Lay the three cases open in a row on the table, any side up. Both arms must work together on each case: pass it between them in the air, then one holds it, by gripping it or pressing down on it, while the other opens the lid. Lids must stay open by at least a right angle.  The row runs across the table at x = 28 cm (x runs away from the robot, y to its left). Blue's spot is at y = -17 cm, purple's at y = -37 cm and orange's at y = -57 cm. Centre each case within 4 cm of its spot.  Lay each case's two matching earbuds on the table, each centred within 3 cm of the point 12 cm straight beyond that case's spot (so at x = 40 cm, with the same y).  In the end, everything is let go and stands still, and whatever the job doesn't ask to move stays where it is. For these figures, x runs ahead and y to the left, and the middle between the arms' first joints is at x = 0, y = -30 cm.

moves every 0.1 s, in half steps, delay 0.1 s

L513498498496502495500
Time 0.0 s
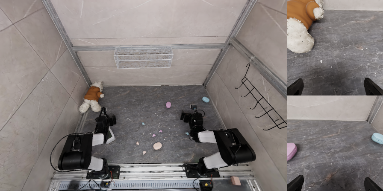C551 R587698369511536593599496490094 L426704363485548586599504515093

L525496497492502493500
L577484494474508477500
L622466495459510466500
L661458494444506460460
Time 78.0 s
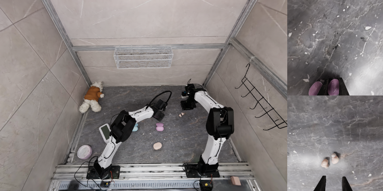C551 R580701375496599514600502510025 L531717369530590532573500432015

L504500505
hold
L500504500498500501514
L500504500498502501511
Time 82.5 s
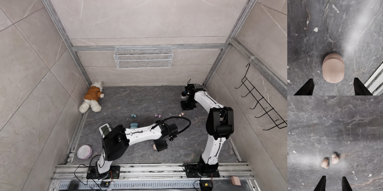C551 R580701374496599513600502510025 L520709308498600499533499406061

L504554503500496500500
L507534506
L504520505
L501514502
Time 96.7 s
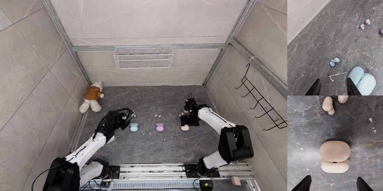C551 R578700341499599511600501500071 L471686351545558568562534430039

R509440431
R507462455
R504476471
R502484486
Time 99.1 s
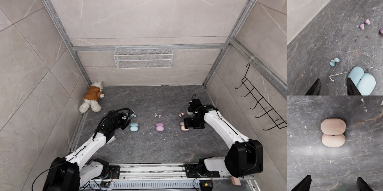C551 R579693332499600508600501500071 L471686351545558568562534430039

done
